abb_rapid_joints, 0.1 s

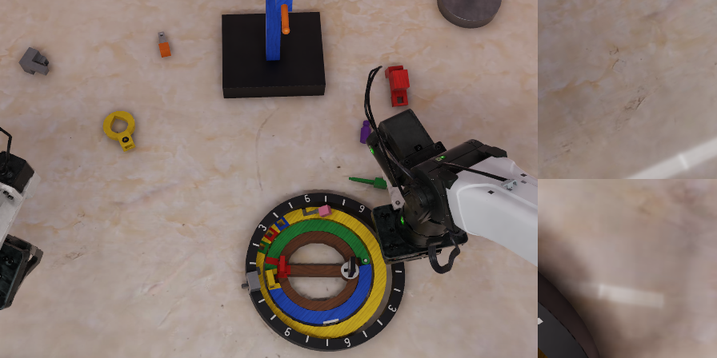R joints 28 97 52 -44 2 16, 244 -185 27, 4 -2 -100, 20 -98 3, 0. L joints 3 52 41 -57 12 26, 200 283 131, 38 -18 -91, -41 -91 1, 31. Camera -6 -1 845, 39 0 -92, 0 -100 0
T_ROB_R: MoveAbsJ [28.4,97.1,52.3,-44.1,2.5,15.7], vmax, fine, tool0;
T_ROB_R: g_MoveTo 0.0;
T_ROB_L: MoveAbsJ [3.1,51.8,41.1,-57.0,12.0,25.8], vmax, fine, tool0;
T_ROB_L: g_MoveTo 30.5;

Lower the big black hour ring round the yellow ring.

T_ROB_R: MoveAbsJ [30.1,99.0,51.9,-43.6,0.2,16.8], vmax, fine, tool0;
T_ROB_L: g_MoveTo 29.7;
